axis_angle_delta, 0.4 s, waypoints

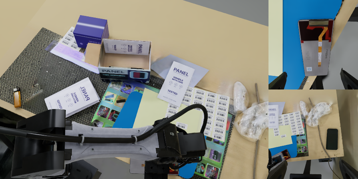R 273 -271 307, 47 1 -88, 2 -100 0, 92. L 171 -21 64, -2 -2 -100, -89 -45 3, 91. Camera 69 -6 780, 35 20 -92, 50 -87 0

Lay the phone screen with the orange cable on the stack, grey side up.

right position: 0.0 0.0 0.0
left position: -0.4 -0.3 -2.1; rotation: 0.70 -0.71 0.04 1.8; gripper: 9.1
